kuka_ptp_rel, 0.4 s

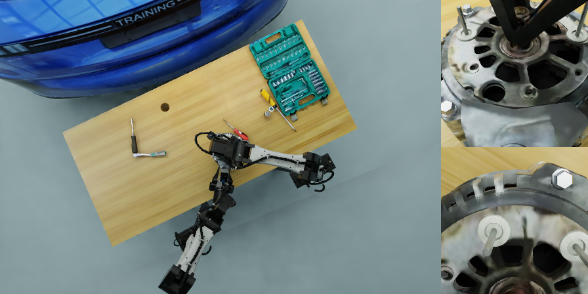R joints 50 114 107 -73 4 22, 282 2 154, 16 8 -98, 46 -89 1, 14. L joints -61 60 21 9 -22 -11, 207 65 133, 72 -52 -46, -59 -80 -2, 39. Camera 264 58 1376, 3 -2 -100, -47 -88 1

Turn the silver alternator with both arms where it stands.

R: PTP_REL {A1 -0.94, A2 -0.37, A3 -0.34, A4 0.28, A5 -2.37, A6 -11.19}
R: GRIP(7.6)
L: PTP_REL {A1 -9.44, A2 9.49, A3 7.32, A4 -6.38, A5 -16.49, A6 -14.12}
L: GRIP(33.3)
